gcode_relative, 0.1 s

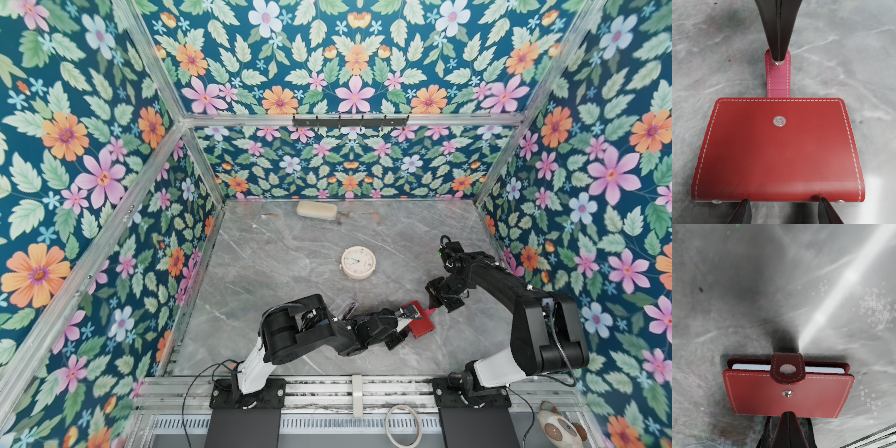R 225 -243 66, -9 23 -97, -90 -44 -2, 0. L 182 -153 24, 35 -76 -54, -91 -42 0, 41. Camera -110 62 911, 62 0 -78, 0 -100 0

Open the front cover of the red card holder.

T1 G91 G1 X-2.0 Y-2.2 Z0.2 A1.7 B-1.9 C3.4 S0.0
T2 G91 G1 X0.0 Y0.0 Z0.0 A0.0 B0.0 C0.0 S40.2
